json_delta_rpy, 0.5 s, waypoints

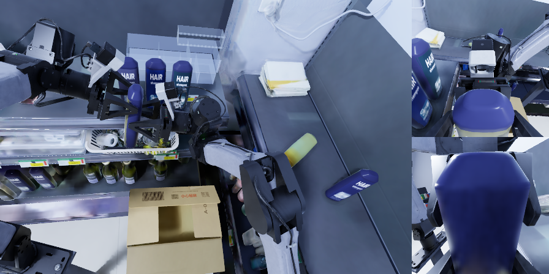R 344 164 206, -30 95 11, 93 32 -17, 57. L 353 170 260, 27 -92 -28, -94 -32 15, 67. Camera -1 2 698, 58 -4 -82, 21 -96 20

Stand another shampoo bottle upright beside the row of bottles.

{"right": {"position": {"x": 0.1, "y": 0.0, "z": -0.6}, "rotation": {"roll": -0.1, "pitch": 0.3, "yaw": -0.1}, "grip": 0.18}, "left": {"position": {"x": -0.6, "y": -0.3, "z": -0.3}, "rotation": {"roll": -0.1, "pitch": 0.1, "yaw": -0.1}, "grip": 0.16}}
